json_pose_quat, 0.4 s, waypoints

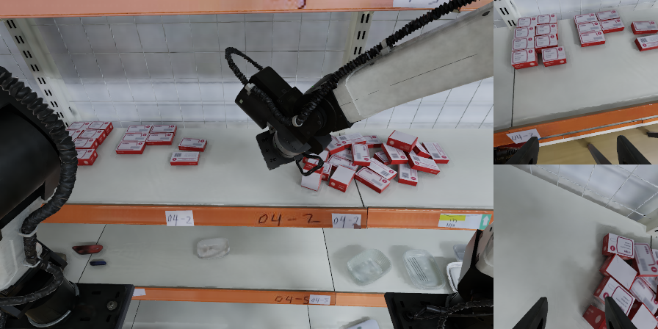R 292 -52 96, 71 2 -70, 28 -92 26, 51. L 164 415 137, 74 -14 -65, -17 -99 1, 68. Camera -178 -6 473, 74 5 -67, 4 -100 -3
{"right": {"position": [0.292, -0.052, 0.096], "rotation": [0.066, 0.905, 0.184, 0.379], "gripper": 0.051}, "left": {"position": [0.164, 0.415, 0.137], "rotation": [0.040, 0.906, -0.076, 0.414], "gripper": 0.068}}

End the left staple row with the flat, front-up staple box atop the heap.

{"right": {"position": [0.314, -0.225, 0.090], "rotation": [0.006, 0.905, -0.065, 0.420]}, "left": {"gripper": 0.069}}
